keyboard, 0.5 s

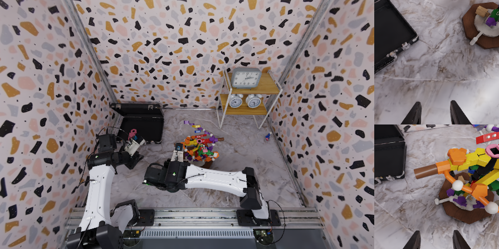R -29 663 325, 6 62 78, 99 6 -12, 34. L -222 692 368, 39 76 52, 79 2 -61, 34. Camera 879, 2 77 64, 100 -2 0

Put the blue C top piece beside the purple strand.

R> a30 f93 w22 i3 e6 l4 L> a8 r25 w12 i3 l1
